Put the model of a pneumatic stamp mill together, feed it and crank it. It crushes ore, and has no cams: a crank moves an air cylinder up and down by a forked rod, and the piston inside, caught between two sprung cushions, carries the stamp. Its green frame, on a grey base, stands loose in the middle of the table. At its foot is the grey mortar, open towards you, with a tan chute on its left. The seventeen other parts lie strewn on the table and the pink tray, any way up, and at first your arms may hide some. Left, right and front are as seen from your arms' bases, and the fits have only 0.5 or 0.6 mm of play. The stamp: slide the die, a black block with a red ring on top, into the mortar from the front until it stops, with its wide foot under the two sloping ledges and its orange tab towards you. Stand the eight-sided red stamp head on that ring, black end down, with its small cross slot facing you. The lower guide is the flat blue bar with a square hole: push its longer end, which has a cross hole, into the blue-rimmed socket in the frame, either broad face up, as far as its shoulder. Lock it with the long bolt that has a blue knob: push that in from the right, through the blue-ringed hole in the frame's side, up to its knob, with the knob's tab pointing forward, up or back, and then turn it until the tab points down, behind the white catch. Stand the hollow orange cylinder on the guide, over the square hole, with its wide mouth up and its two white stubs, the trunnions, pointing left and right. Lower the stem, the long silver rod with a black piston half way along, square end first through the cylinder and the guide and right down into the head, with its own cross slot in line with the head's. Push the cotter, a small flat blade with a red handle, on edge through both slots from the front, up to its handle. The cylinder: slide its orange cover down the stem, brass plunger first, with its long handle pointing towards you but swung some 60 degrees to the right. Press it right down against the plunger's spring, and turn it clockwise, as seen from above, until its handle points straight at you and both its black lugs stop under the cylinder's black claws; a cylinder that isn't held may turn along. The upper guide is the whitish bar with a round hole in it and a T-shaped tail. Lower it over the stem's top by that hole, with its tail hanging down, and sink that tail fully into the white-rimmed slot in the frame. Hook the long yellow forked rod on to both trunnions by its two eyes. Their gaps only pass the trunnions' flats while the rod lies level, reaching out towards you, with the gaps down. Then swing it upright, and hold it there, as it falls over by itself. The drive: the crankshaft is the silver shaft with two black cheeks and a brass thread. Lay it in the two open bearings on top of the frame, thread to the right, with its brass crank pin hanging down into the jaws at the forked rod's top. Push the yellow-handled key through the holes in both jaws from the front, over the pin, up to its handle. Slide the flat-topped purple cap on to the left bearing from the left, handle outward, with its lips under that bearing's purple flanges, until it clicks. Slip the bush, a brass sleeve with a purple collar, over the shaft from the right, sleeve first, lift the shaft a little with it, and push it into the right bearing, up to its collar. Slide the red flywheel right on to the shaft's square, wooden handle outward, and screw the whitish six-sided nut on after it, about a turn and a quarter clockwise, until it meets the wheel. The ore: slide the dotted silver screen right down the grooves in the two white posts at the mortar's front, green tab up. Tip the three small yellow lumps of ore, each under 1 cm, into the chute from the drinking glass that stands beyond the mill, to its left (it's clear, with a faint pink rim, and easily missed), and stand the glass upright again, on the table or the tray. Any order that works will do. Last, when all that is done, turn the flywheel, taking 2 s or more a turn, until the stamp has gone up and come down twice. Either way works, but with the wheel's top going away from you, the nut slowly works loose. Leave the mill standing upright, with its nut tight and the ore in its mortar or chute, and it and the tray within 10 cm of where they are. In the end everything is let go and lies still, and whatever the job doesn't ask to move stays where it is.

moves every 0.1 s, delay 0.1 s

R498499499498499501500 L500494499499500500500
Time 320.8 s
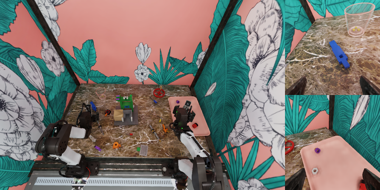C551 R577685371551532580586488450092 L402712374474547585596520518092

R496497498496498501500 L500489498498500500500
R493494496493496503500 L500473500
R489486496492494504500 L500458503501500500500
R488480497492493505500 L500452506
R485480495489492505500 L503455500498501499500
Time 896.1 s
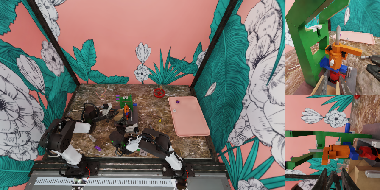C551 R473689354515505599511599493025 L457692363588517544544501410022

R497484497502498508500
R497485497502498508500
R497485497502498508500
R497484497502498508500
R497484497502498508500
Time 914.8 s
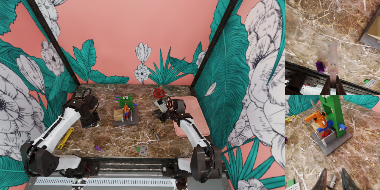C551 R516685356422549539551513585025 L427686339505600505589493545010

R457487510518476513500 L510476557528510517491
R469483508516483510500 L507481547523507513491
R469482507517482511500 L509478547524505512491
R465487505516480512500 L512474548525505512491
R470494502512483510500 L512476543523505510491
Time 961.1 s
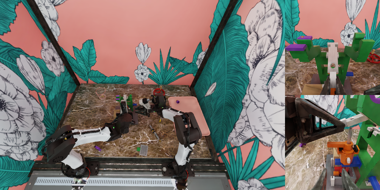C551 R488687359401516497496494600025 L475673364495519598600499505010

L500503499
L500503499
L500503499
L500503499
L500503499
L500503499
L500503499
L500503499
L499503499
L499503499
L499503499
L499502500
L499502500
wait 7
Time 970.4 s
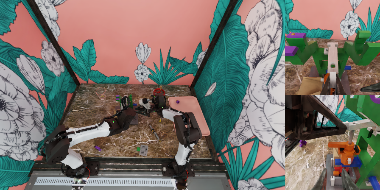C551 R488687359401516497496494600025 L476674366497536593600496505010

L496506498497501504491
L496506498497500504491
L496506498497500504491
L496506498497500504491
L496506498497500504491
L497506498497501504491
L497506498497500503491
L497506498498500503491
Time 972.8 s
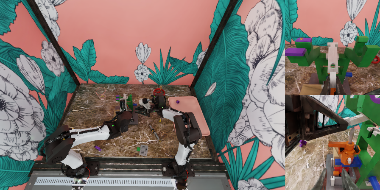C551 R488687359401516497496494600025 L475672366497523597600495505010

L498514498499499505491
L498514498499499505491
L499514498499499505491
L498514498499499504491
L498514498499499504491
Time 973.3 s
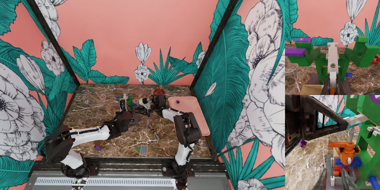C551 R488687359401516497496494600025 L475672366497522597600496505010

L498514498499499504491
L498514498499499504491
L498514498499499504491
L498514498499499504491
L499513498499499504491
L500508498
L500503499
hold
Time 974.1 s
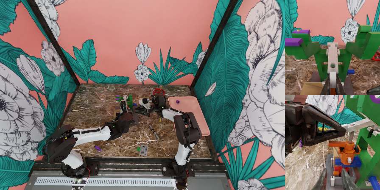C551 R488687359401516497496494600025 L475676365495523597600499505010

hold
L499501500502500501491
hold
L499501500503500500491
hold
hold
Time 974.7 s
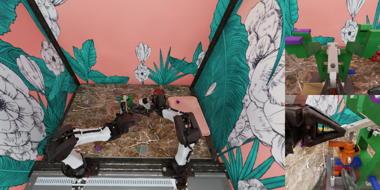C551 R488687359401516497496494600025 L475676365495521598600500505010

hold
hold
hold
hold
L500502500
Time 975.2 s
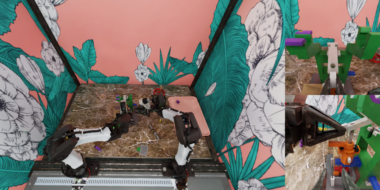C551 R488687359401516497496494600025 L474676365495520598600499505010

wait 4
L502498499499500500491
L503496499498500500491
L503495498
L503494498
L502492499
L502492499
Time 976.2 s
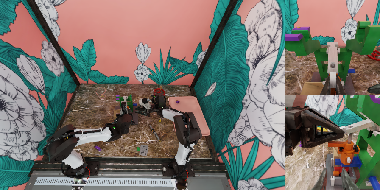C551 R488687359401516497496494600025 L475677365495521598600501505010

L502490499
L502489499
L502488499501500499491
L502487498
L501486498
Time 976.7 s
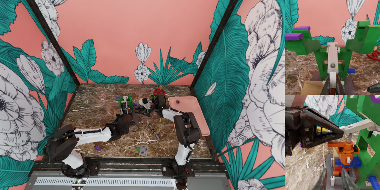C551 R488687359401516497496494600025 L475677364495521598600501505010

L501485499
L500485499
L500485499
L501485499
L501485499
L501485499
L501485499
L501485500
L500486500
L500488500
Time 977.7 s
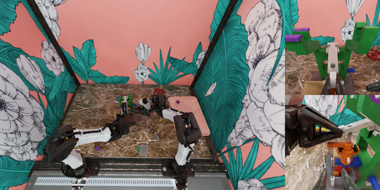C551 R488687359401516497496494600025 L475676364495522597600501505010

L500492500
L500493500
L500492500
L500492500
L500492500
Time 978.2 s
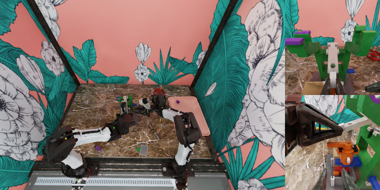C551 R488687359401516497496494600025 L475675364495522598600501505010

L500492501
L500492501
L500492501
L500492501
L500492501
L500492501
L499494500
L499497500
hold
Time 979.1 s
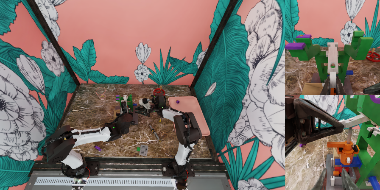C551 R488687359401516497496494600025 L475673364495521598600500505010

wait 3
L500502501
L500502501
L500503501
L500503501
L500503501
L500503501
L500503501
L500503501
L501503501
L501503500
L501503500
L501503501
L500503501
L501503501
L501503500
L501503500
L501503501
L500503501
L500503501
L501503500
L501503500
L501503500
L501503501
L501503501
L500503501
L501503500
L501503500
L501503500
L500503501
L500503501
L500503501
L501503500
L501503500
L501503500
L500503501
L500503501
L500503500
L501503500
L500502500
L500502500
L500502500
L500503500
L500502500
L500502500
L500502500
L500502500
L500502500
L500502500
L500504500
L500505500
L500506500
L499507500
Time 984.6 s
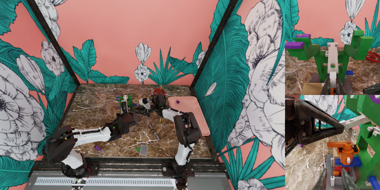C551 R488687359401516497496494600025 L476674364495520598600499505010

L499507500
L498508499
L498508499
L498507498
L498506499
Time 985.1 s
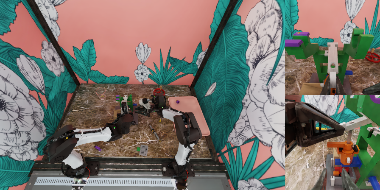C551 R488687359401516497496494600025 L476675364495520598600499505010

L498506499
L497506499
L498506498
L498507498
L498506498
L497506499
L497506499
L497506499
L498506498
L498506498
L498506498
L498505499
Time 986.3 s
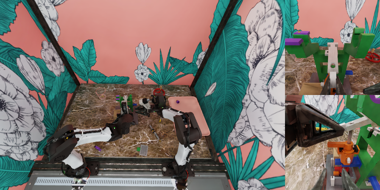C551 R488687359401516497496494600025 L476675364495520598600498505010

L499504499
L499504499
L499504499
L499504499
L499504499
L499504499
L499503500
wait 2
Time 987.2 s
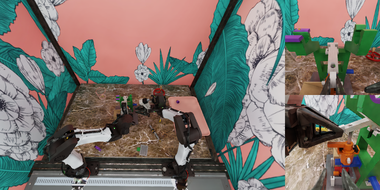C551 R488687359401516497496494600025 L476676364495520598600499505010

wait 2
L500501501
L499501501500499500491
L499500502
L500500502499498500491
L499499502
L500498502
L500497502
L500497502
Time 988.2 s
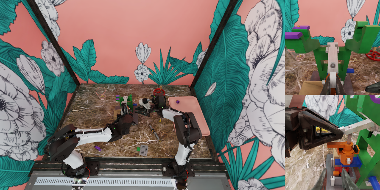C551 R488687359401516497496494600025 L476677364494521598600499506010

L500497502
L500497502
L500497502
L500497502
L500497502
L500497501
L500497501
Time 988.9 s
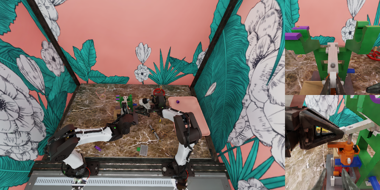C551 R488687359401516497496494600025 L476677364493522597600500507010

L501497500
L501497500
L501497500
L501497500
L501497500
L501497500
L500497500
hold
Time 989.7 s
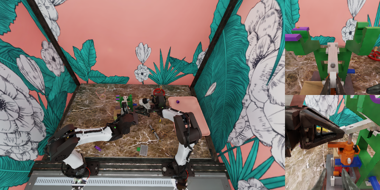C551 R488687359401516497496494600025 L476677365493522597600500507010

hold
hold
hold
hold
hold
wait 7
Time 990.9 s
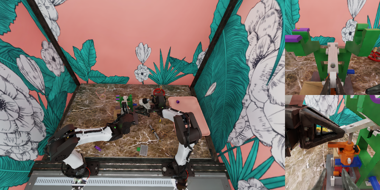C551 R488687359401516497496494600025 L476676365493521597600500507010

hold
hold
L499500500
hold
L499500501
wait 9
L500500499498500500491
L500500499496500500491
L500499499491500500491
L501496499488500499491
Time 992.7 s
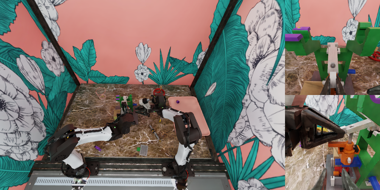C551 R488687359401516497496494600025 L475677365493523597600500508010

L500496499487500498491
L499501498487501499491
L498507496488501501491
L498509496490501502491
L499506496493500502491
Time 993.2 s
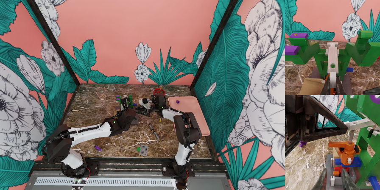C551 R488687359401516497496494600025 L476674366493534594600498508010

L499503497495500501491
L499504497496500501491
L499504497497501502491
L499504497497501502491
L499504497497501502491
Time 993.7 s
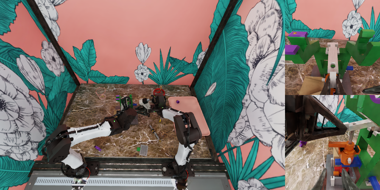C551 R488687359401516497496494600025 L476674366493536593600497508010

L499504497497501502491
L499504497497501502491
L499504498497501502491
L499504498497501502491
L499504498497501502491
L499504498497500502491
L499504498497500502491
L499504498498500502491
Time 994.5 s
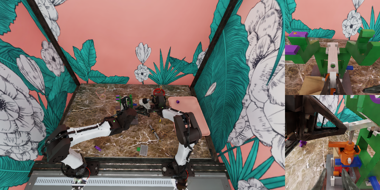C551 R488687359401516497496494600025 L475674366494537593600498508010

L499504498
L499504498
L499504498
L499504498
L499504498
L499504498
L499504499
L500504499
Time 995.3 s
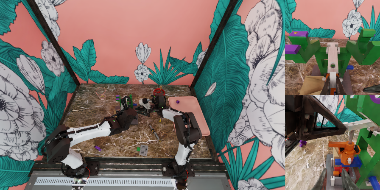C551 R488687359401516497496494600025 L475674365493537593600498508010

L500503500
hold
hold
L500502500497501501491
L500502500495501501491
L500501500491502500491
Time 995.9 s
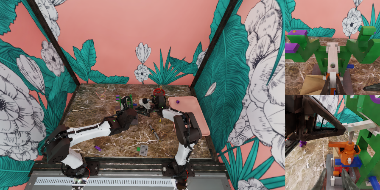C551 R488687359401516497496494600025 L475675365494539592600499507010

L500502500488503499491
L500502500488503499491
L500503500488502499491
L500503500491501499491
L501503500494501499491
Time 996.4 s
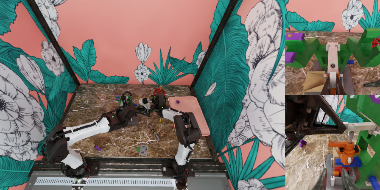C551 R488687359401516497496494600025 L475674366496550586600500505010

L501505500496500500491
L501505501
L501505500
L501506500
L501506501
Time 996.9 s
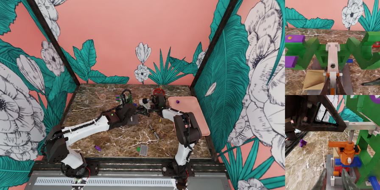C551 R488687359401516497496494600025 L475673366497553585600498505010

L501506501
L501506501
L501506501
L501506501
L501506501
L501506500
L501504501
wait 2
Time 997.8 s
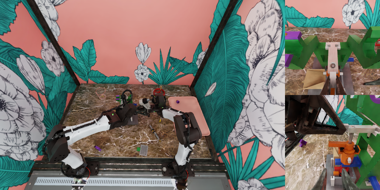C551 R488687359401516497496494600025 L475675366496554584600500505010

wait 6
L501498500
L501498500
L500498501
L500498501
L500498501
L500498501
L500499501
L501501500
L501503500
L501504500500500499491
L500506500
L500506500
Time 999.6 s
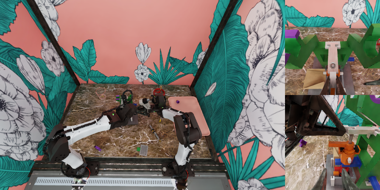C551 R488687359401516497496494600025 L475675366496555583600500505010

L500506500
L500506500
L501506500
L501506500
L501506499
L501505500
L500505500
L500505500
L501505500
L501505499
L501505500
L500505500
L500505500
L500505500
L501505499
L501505499
L501505499
L500505500
L500505500
L500504500
L500503500
L500503500
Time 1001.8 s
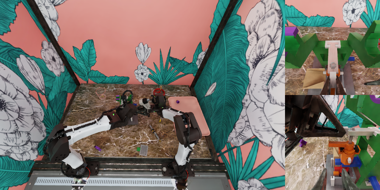C551 R488687359401516497496494600025 L475676366496555583600500505010

L500503500
L500503499
L500502500
L500503500
L500502500500500500516
L501501499500500500516
L501501499500500500513
hold
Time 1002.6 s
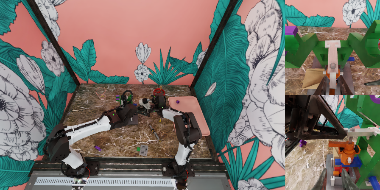C551 R488687359401516497496494600025 L475676366496555584600500505024

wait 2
L500498495
L500495491
L500491482
L499485476
L497480474
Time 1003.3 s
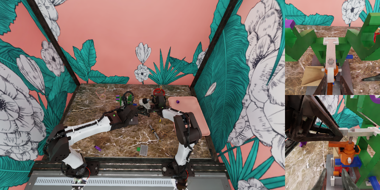C551 R488687359401516497496494600025 L476677363496556583600500505024

L494474476
L493473483502498499500
L492477488502498499500
L492482493502498500500
L492486495
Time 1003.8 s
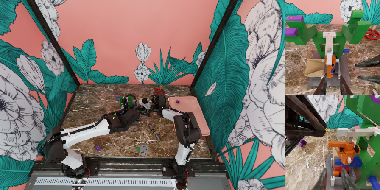C551 R488687359401516497496494600025 L477674357497557582600500504024

L494486496502498500500
L495485497503499499500
L495485497503499499500
L495485498503499499500
L495485498503499499500
